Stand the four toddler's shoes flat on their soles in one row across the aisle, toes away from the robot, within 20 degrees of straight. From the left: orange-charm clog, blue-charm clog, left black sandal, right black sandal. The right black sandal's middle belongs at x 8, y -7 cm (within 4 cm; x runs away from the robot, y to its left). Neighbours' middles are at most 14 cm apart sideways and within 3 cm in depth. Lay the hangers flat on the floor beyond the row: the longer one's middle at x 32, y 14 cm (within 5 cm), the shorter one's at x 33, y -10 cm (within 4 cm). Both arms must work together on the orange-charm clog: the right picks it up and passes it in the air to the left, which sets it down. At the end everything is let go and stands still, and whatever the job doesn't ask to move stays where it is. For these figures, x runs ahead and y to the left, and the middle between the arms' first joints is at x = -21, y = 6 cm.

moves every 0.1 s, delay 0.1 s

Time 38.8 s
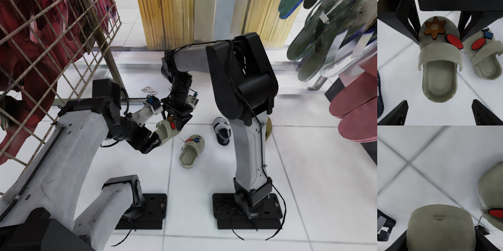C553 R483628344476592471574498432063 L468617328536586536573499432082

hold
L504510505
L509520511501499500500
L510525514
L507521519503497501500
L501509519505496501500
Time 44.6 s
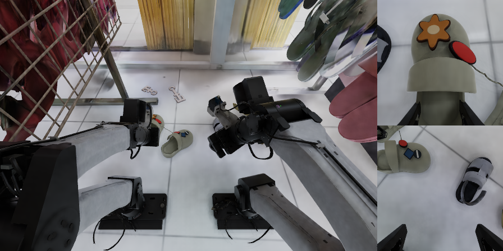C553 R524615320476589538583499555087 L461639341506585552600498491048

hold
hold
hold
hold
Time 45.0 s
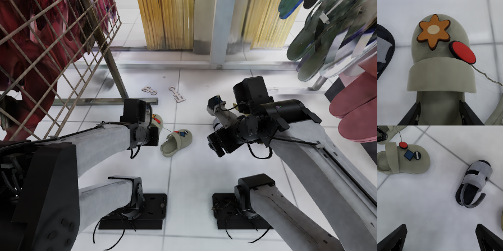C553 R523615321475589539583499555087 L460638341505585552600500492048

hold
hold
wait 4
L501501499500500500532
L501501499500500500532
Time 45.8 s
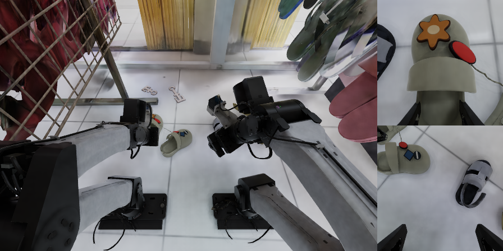C553 R523615321475589539584499555087 L460638341504585552600500492052

L500500499500500500523
L501500500
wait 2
L501486497507501499500
L501472494515501499500
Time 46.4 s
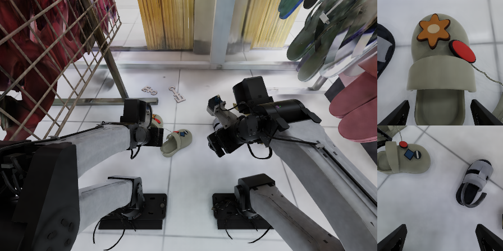C553 R523615321475589539583499555087 L460638341505585552600500492079

L505462488505507503500
L509462482489512507500
L513477479468517512500
L513491475455519515500
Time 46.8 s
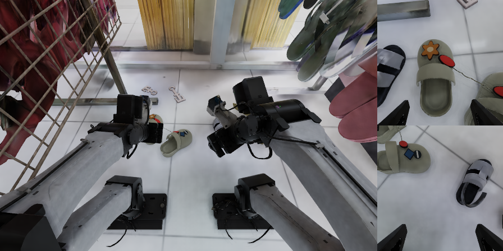C553 R523615321475589538583500555087 L463625341507580559599502486079

L515502468450523518500
L516503462450526519500
L521494459458533517500
L525487461465538515500
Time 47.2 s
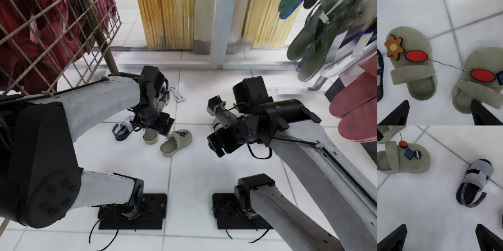C553 R523615321475589538583500555087 L471624339501598517592506461079

L521491464475536510500
L516496468482532506500
L504499476488520503500
L499498484491512502500
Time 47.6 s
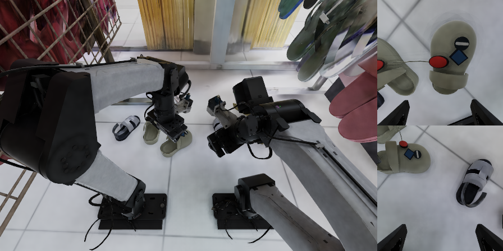C553 R523615321475589538583500555087 L480623333495600498573503431079

L498498490493506502500
L498498491494504502500
L499497492495503501500
L499496493496502501500
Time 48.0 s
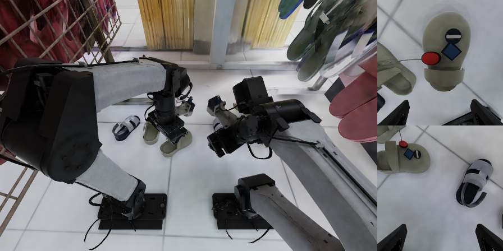C553 R523615321475589538584499555087 L480623331493600495569501427079

L499497494496502501500
L500498496497501500500
L500500497
L500500498
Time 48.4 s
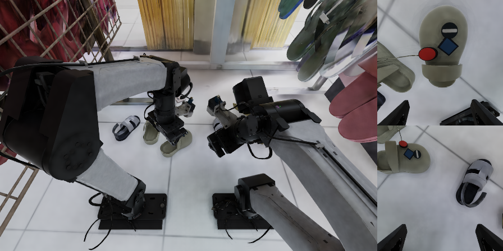C553 R523615321475589538584499555087 L480622330492599493567500426079

hold
hold
hold
hold
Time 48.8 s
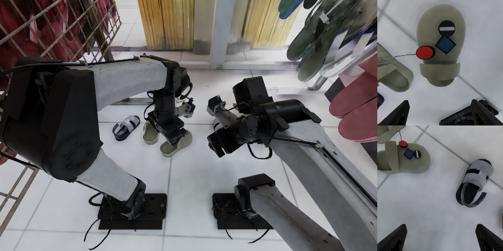C553 R523615321475589538584499555087 L480622329492599492567499426079

L500512501
L501524500
L501535500500501500500
L500540500
L501536503
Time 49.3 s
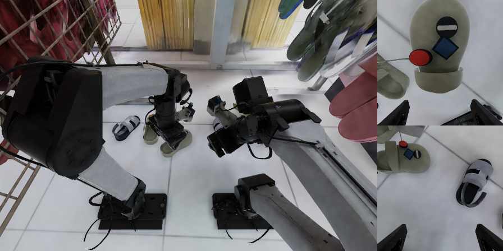C553 R523615321475589538584499555087 L480628328492599490567498426079

L502531504503500499500
L502525505504500499500
L502520504503500499500
L502514503
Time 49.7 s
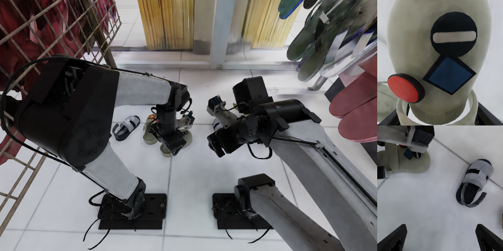C553 R523615321475589538584499555087 L480637328492599490567498426079

L501509502
L500506500
L499506499
L499505498
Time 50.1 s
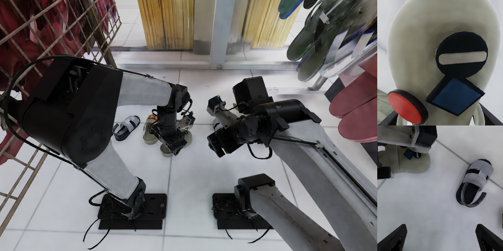C553 R523615321475589538584499555087 L480638329493599492567499426079

L499505497
L499504497
L499503498
hold
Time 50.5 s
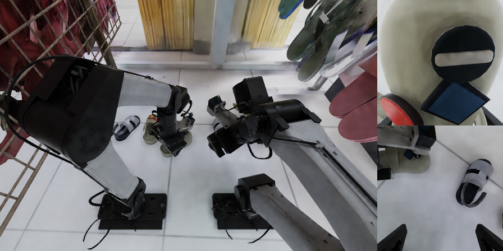C553 R523615321475589538584499555087 L480640329493599492567499425079

hold
hold
hold
L499500500500500500460
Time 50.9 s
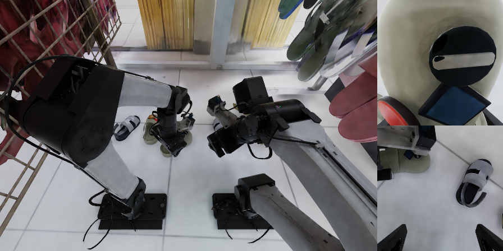C553 R523615321475589538584499555087 L480640329493599492567499425079

L499500500500500500460
L499500500500500500469
L499500500500500500480
L499500500500500500480
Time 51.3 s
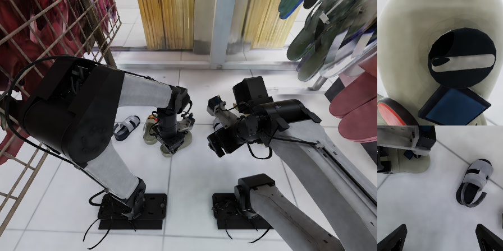C553 R523615321475589538584499555087 L480640329493599492567499425050

L499500500500500500480
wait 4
L502490504500492500490
L504481509500485500490
L508480518500469500490
L512483527501457500490
